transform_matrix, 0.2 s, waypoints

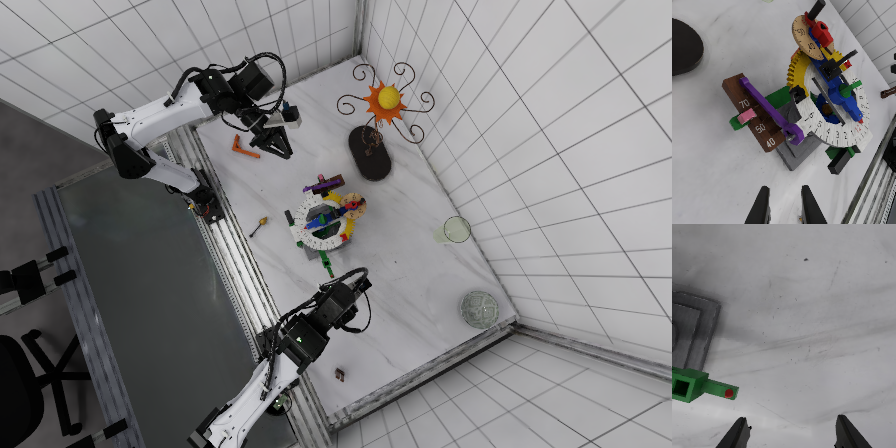R 291 -210 186, 47 7 -88, 19 -98 2, 54. L 322 211 240, 31 -73 -61, -59 -65 48, 19. Camera 297 -149 976, 8 16 -98, 89 -45 0
right matrix: 0.864 0.186 0.468 0.291 0.172 -0.982 0.074 -0.210 0.473 0.017 -0.881 0.186; gripper: 0.054
left matrix: 0.744 -0.590 0.313 0.322 -0.208 -0.651 -0.730 0.211 0.634 0.478 -0.607 0.240; gripper: 0.019

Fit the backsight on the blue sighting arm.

right matrix: 0.834 0.279 0.477 0.276 0.246 -0.960 0.132 -0.246 0.494 0.008 -0.869 0.179
left matrix: 0.744 -0.590 0.314 0.322 -0.208 -0.651 -0.730 0.211 0.635 0.478 -0.607 0.240
